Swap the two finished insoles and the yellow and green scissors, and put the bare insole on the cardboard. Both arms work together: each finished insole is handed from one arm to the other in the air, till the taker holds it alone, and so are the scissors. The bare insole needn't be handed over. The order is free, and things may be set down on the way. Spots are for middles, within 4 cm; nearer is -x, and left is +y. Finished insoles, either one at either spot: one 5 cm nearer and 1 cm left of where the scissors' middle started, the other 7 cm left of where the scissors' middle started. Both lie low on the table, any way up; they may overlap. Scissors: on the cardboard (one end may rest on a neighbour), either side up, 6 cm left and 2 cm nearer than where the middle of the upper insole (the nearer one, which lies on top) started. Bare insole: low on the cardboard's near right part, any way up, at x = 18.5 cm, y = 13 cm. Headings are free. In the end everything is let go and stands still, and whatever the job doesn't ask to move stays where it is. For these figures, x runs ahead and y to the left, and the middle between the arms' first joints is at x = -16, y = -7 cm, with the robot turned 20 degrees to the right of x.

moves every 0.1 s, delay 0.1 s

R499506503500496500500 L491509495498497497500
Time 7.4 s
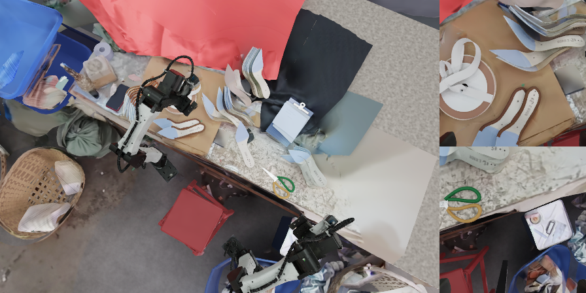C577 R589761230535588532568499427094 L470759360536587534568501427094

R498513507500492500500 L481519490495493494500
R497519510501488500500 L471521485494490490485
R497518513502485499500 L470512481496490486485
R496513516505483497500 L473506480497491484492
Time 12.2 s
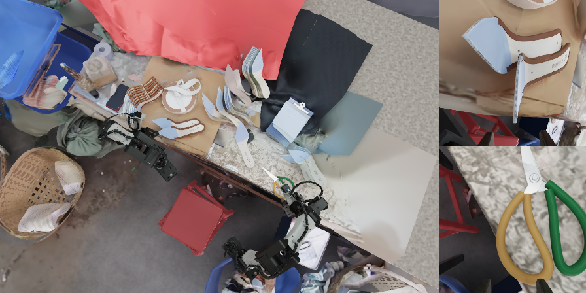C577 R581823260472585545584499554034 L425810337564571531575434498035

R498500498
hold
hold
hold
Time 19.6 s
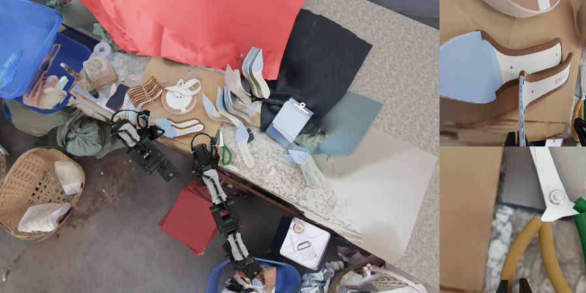C577 R492835317515586549596499473013 L434815342566569531574433492002

R499501504500500499518 L534480495496508495498
R498501503 L534482498495504494498
R498501503 L536484499492503494498
L531485501494503495498
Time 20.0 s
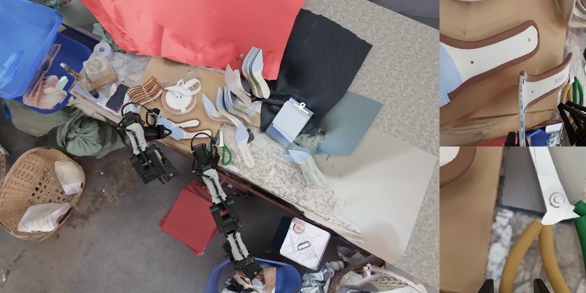C577 R492835318516585550596499472030 L444813339569570519572433483002

R498490493 L531485505496501496498
R496479485 L532485509496501497498
R496479485 L528486510498502497498
R502465482499495500500 L529485512499501498498
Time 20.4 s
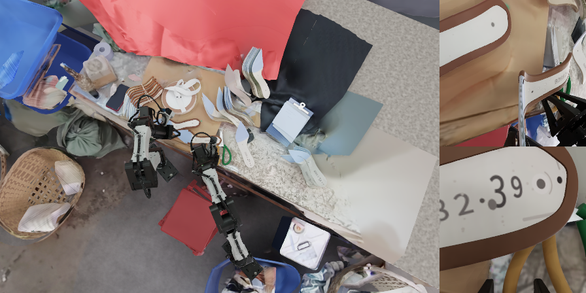C577 R491835318516585550596498472030 L457811335571570504569431479002

R508452480500492500500 L531484516500501498498
R510450482500491501500 L529484515502503499498
R516442491503487502500 L529483517502502499498
R523441496503482503500 L531485519501502500498
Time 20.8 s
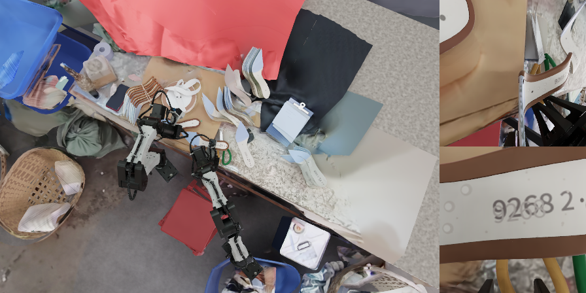C577 R492830313514587548597496478030 L465809334571570497568430478002

R526450495502483502500 L530486517501503500498
R528449495502481501500 L533487517501504500498
R525447493502477501500 L535487518502504500498
R519453492502478501500 L533485517503504500498
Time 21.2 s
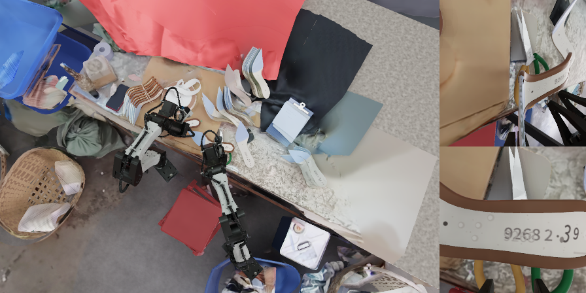C577 R501820313507587549600497491030 L473808334569571487567430476002

R520450491502477502500 L536484518504504499498
R524448491502476502500 L538485517503505499498
R519451492503478502500 L535487515503505499498
R523446495505477503506 L538487515502506498498
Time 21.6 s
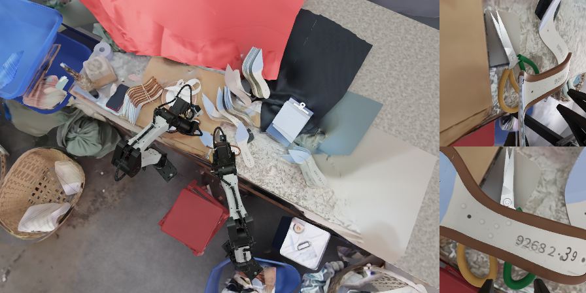C577 R509814312499589546600497509030 L483806334566572479566431471002

R525443495507474503506 L541486515502507498498
R518447495507477503500 L536487514503506498498
R525451494507477503508 L539487513502506498498
R527455492507474503508 L540487511502507498498
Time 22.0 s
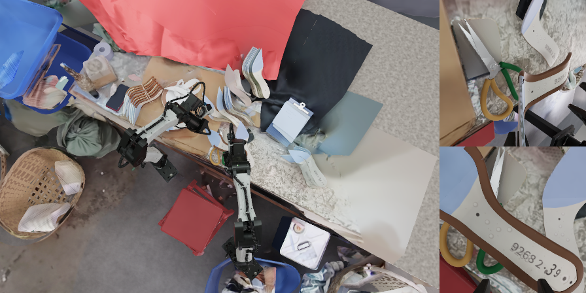C577 R519808312490590543597499525037 L492804335563572471564431467002

R520459492507477504505 L536488511501506498498
R526464492506476503512 L536490509500507498498
R528470491505475503511 L537490507499508499498
R522475492505476503506 L535490505499508499498
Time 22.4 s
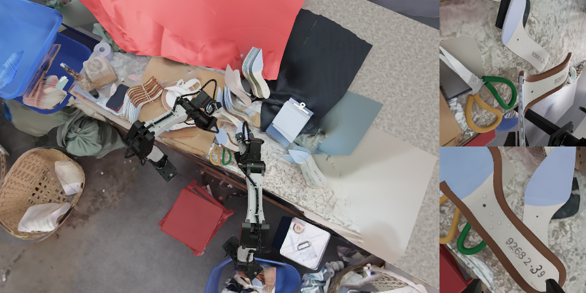C577 R531800311480588542589499545053 L504801337561572466561430461002

R525485491503476504511 L535491501498509499498
R523493489501476504511 L531491500497509500498
R521492490501477504506 L531491499497509500498
R513489490502482504500 L522493499497508499498
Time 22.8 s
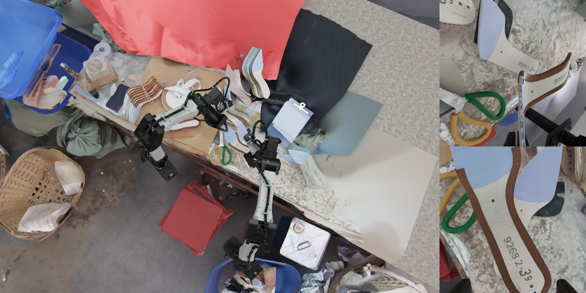C577 R543800311473588538580499559064 L514799338557572461558431457002

R507487489502484504505 L517494497497507499498
R504488490502485504505 L516495497496507499498
R505489492502486505500 L518495498497507498498
R506491492502488505500 L517495497497506498498
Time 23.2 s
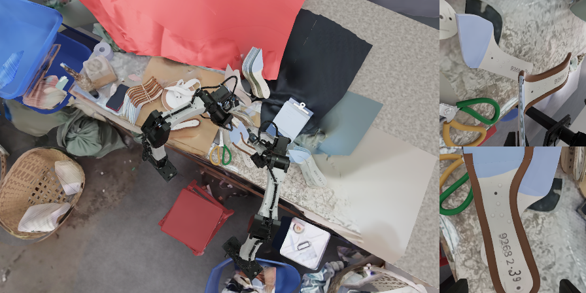C577 R547800311468588535572498569068 L519798338554572457557431456002

R507491491501491505500 L514495497497506498498
R504489491502492505500 L513495498497505498498
R502488492502492505500 L513496498497505498498
R502488492502492505500 L513497498497505498498
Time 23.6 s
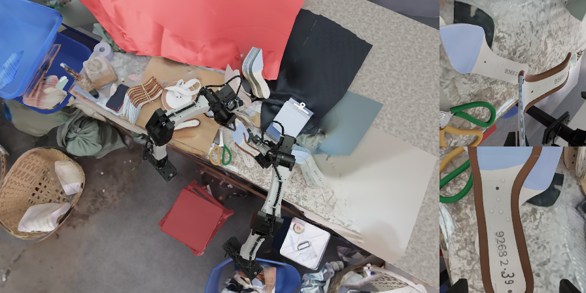C577 R551801310467588533569499573068 L521798338553572455556430455002

R502489493502493505500 L513497498497505498498
R500489493502494505500 L510497498498504498498
R497488493502496505500 L507497498498503498498
R495487494502497505500 L506497498498503498498
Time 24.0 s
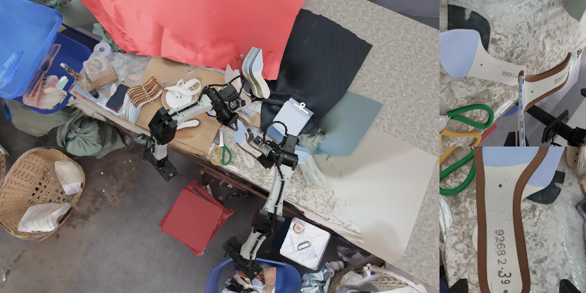C577 R553801310465588531565499576068 L523798338552572453555430454002

R495487495502497505500 L506497498498503498498
R495487495502498505500 L506497499498503498498
R495487495502498505500 L505498499498502498498
R496489495502498505500 L503500499
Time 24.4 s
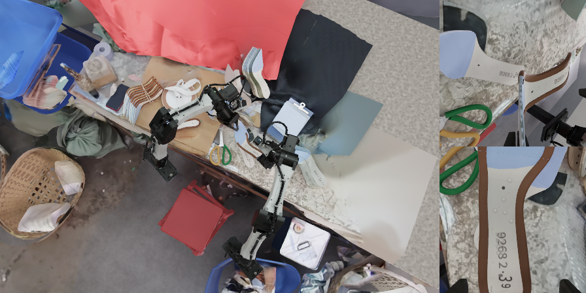C577 R552801310463588531564500577068 L524797338552570452553429454002

R497490496502499503500
R498491498
R499492499
R499492499
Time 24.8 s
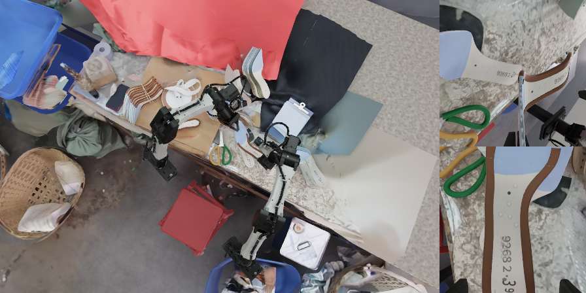C577 R552800309460586531563502577068 L524797337552570450553428454002

R499493499
R500493499
R500494500
R500494500
R500495500
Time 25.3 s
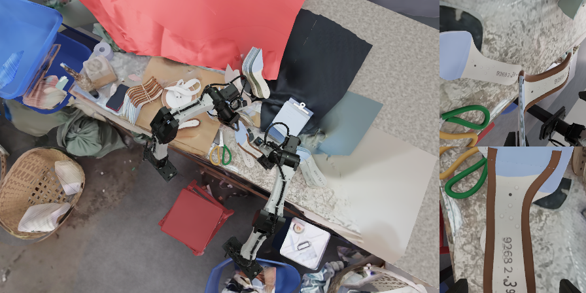C577 R552799309460586531563502577068 L525797337552570450553428454002

R500497500
hold
hold
hold
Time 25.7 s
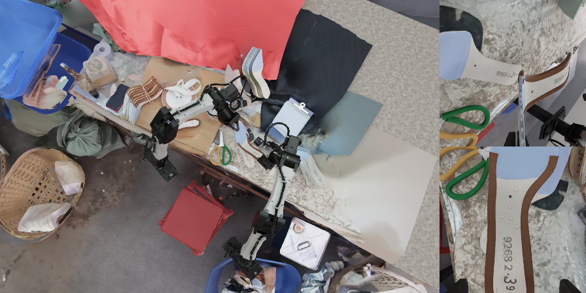C577 R552798309460586532563500577068 L525797337552570450553428454002

R500502500
hold
R501502500
R501502500
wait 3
R497508502499501501506
R493514504499502503506
R490520506498503504508
R487521510500503505505
R485518515502502504505
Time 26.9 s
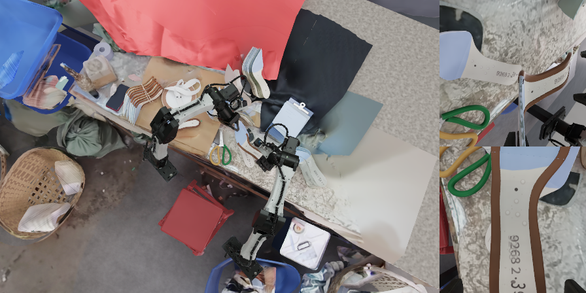C577 R551803307459587529565506576077 L525797337552570450553428454002

R483519517503501504500
R483516518504501503500
R485517517503501502500
R488514514503500502500
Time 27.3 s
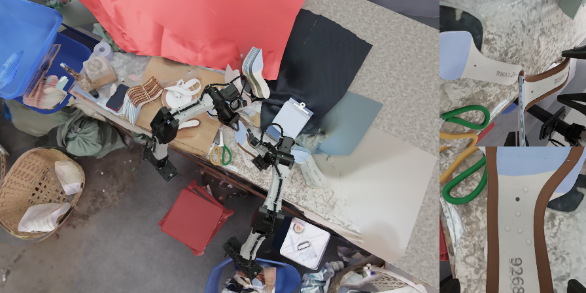C577 R547808309458586529566507575080 L525797337552570450553428454002

R490512513503500502500
R493510510
R494509508
R494507508
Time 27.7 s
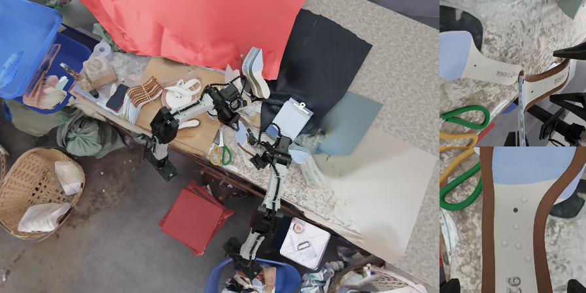C577 R546810311458586530566506575080 L525797337552570450553428454002

R494507507
R493507506
R494508505
R495508503
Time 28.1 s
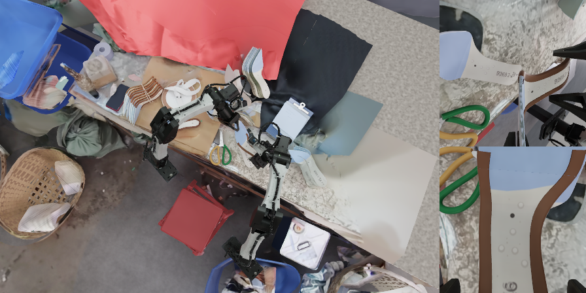C577 R545810312458585532566505575080 L525797337552570450553428454002

R498508501
R500508500498500501460
R501507500498500501460
R501507499498500500460
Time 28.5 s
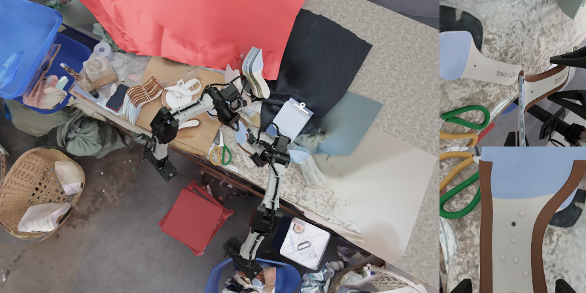C577 R544811313456584532566505575045 L524797337552570450553428454002

R501504499499500500460
R502503499499500499460 L500498499
R502502499499500499460 L500498499
R502502499 L500498499500500499532
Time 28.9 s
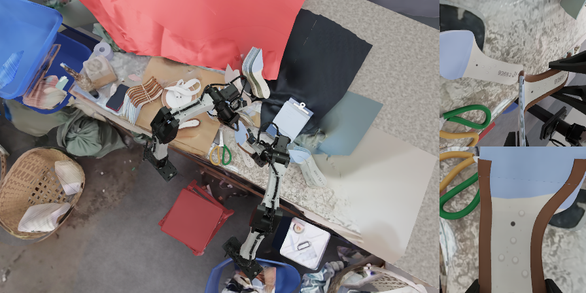C577 R544811313456584532566506575045 L524798337551570451553429454002

R502502499 L500498499500500499532
R502501499 L500498499500500500522
R502497499 L500498499
R502495500 L492488506
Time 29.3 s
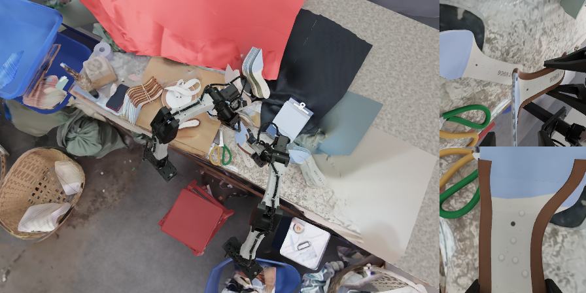C577 R544813313456584531566507575045 L524797337551570450553429455033

R502495500 L485478514
R505499496 L473472518501499499500
R509504493 L462474518501498500500
R509505492 L462483509
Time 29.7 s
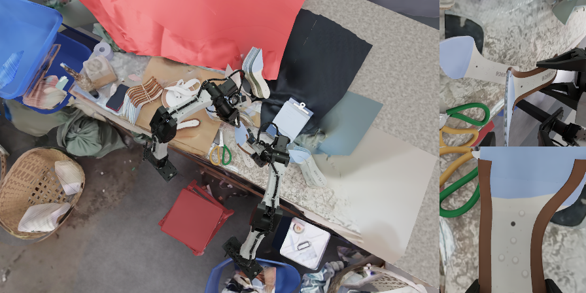C577 R544815312456585529566509575045 L521792343554570453554428456033

R513503489503497499490 L459487498501497501500
R518499489505495498490 L455493490503494500500
R520499486506493498490 L448500487503491500500
R515495489506493498490 L461500494504492499500
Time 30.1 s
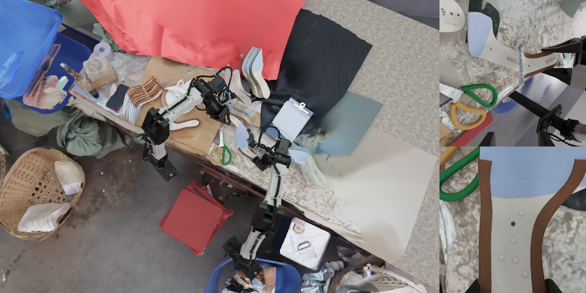C577 R547819308455586526564511576045 L510790342554570454557429460033

R513495487506492498490 L466502501506491498500
R513495485506490498490 L465507501506489499500
R515498481506489499490 L456512499506487500500
R514495484506491499490 L465507501506489500500
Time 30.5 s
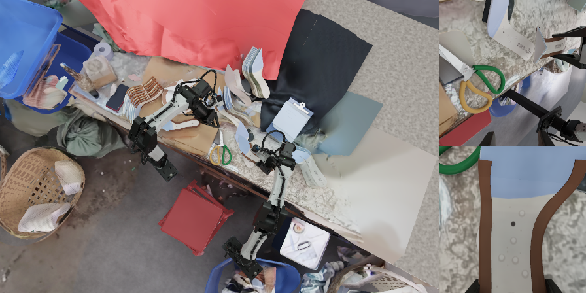C577 R552822304455586525559508580045 L498791339559570460560429465033

R513495481505491500490 L466505503507489500500
R511496479504490500490 L463508504507489501500
R511497476503489501490 L453512502506487502500
R508496478502491501490 L462509502506490502500
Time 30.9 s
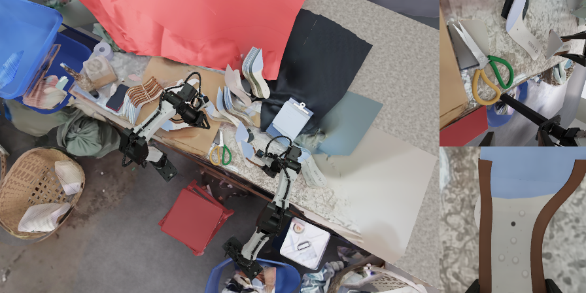C577 R558825300455586524553504585045 L487791339565570470563428471033

R509497476501491501490 L461508500506492503500
R508500474501490502490 L458509499505492503500
R510503471500489502490 L449512496504490504500
R508502474499491502490 L458510492503493504500
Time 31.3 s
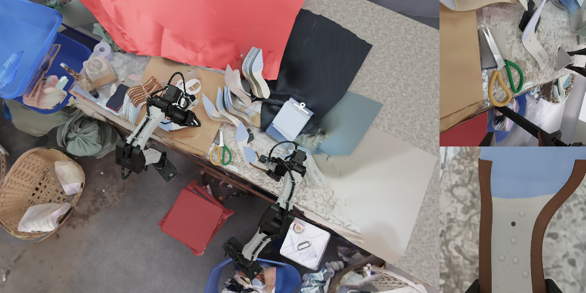C577 R563826296455586523546501589045 L476791342570570484566428476033

R507504474499491502490 L459509490502495504500
R506507472498490502490 L457509490502495504500
R508511469497489502490 L450510491501492504500
R507510472496491502490 L462509486501496504500
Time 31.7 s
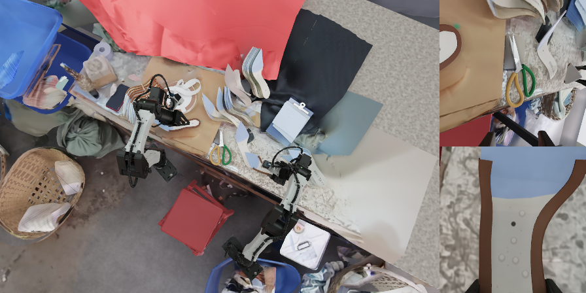C577 R567827292454586522538497592045 L463792344571570496569429483033

R502509477496494503490 L464510484502497504500
R496508482495496504490 L463512485503497504500
R492506485494497504490 L456514488503494504500
R492506485494498505490 L457517489502495504500
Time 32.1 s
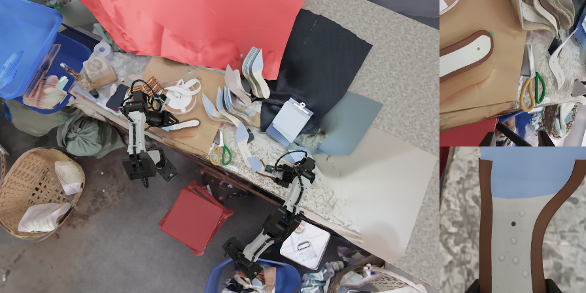C577 R571828289455587521534495594045 L450792346570571509571431489033

R492506486494499505490 L460520489500496504500
R493506486494499505490 L462523490498496503500
R493505488495499504490 L475519488497499502500
R495503491496500503490 L477521489496499500500
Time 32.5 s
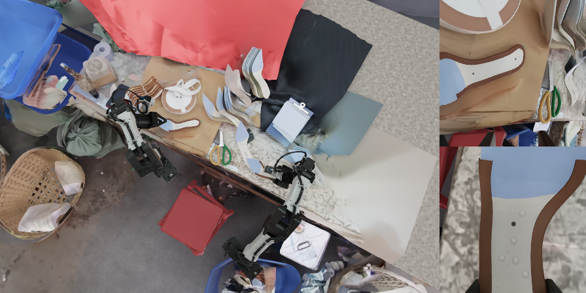C577 R569829286452586517532499595045 L434797349566572524574433496033

R497501495 L476524492495498499500
L471528495494494497500
L477524495496497499500
L481522496498498501500
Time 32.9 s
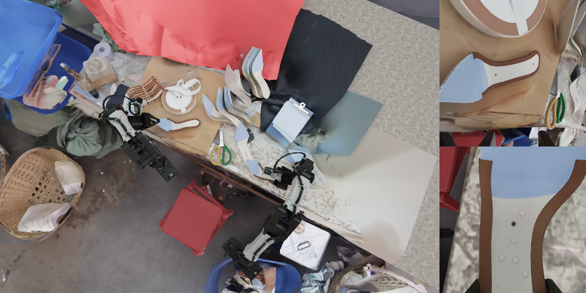C577 R569829285451586515532501595045 L426802350566570527572430504033

L483520497499499502500
L483520497499498501500
L486519496498498501500
L489517495498499501500
